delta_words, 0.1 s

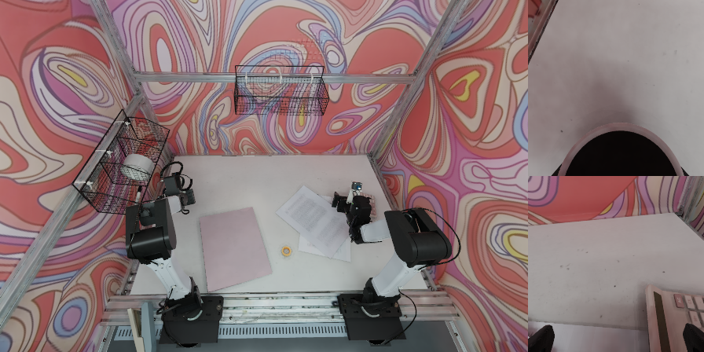R 376 790 535, 13 35 93, 99 0 -14, 96. L -358 827 545, -19 76 62, 96 0 29, 59. Camera 873, 1 78 63, 100 -1 0

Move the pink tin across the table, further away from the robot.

R right 0 L right 4 up 3 away 21 tipaway 2 cw 2 close 5
